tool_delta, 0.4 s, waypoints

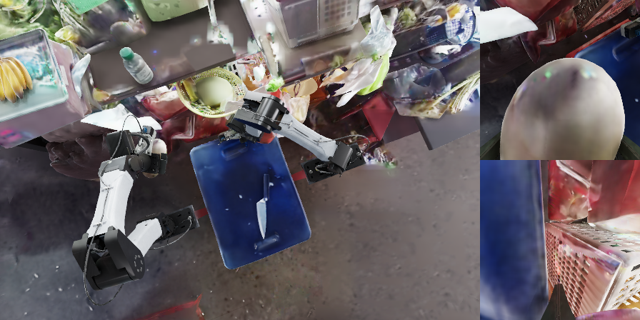R -52 1220 297, -30 91 29, -31 -38 87, 0. L -337 923 122, 4 97 25, 99 0 -16, 89. Camera 867, -4 99 12, 100 4 0

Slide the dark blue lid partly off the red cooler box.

R508443483531505506500 L500500500500500500481
